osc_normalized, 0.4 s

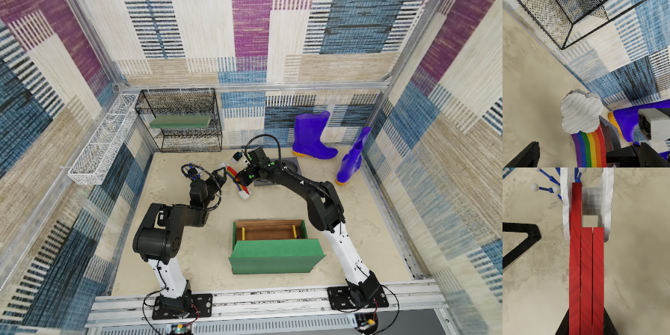R 481 115 79, 25 71 -65, 77 -56 -31, 17. L 477 191 127, 93 -32 -18, -3 -54 84, 82. Camera -104 67 878, 63 -2 -77, -4 -100 -1

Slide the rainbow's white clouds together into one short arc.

[0.001, 0.002, 0.000, 0.002, -0.005, 0.005, 0.99, 0.000, -0.001, 0.002, 0.001, -0.003, 0.002, -0.79]
